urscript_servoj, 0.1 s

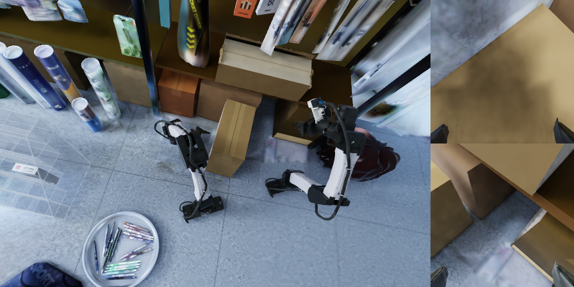R joints -19 58 98 -86 -20 -25, 200 -237 397, 74 10 -66, 21 -97 8, 91. L joints 9 122 77 -73 61 -12, 320 134 86, -9 -89 -44, 66 -38 64, 92. Camera -118 380 1186, 34 -24 -91, -29 -95 15
servoj([-0.3324, 1.0133, 1.7186, -1.4931, -0.3440, -0.4336]) # right
rq_move(3) # right
servoj([0.1614, 2.1316, 1.3403, -1.2792, 1.0580, -0.2177]) # left
rq_move(0) # left

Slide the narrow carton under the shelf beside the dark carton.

rq_move(0) # right
servoj([0.1614, 2.1317, 1.3402, -1.2804, 1.0600, -0.2177]) # left
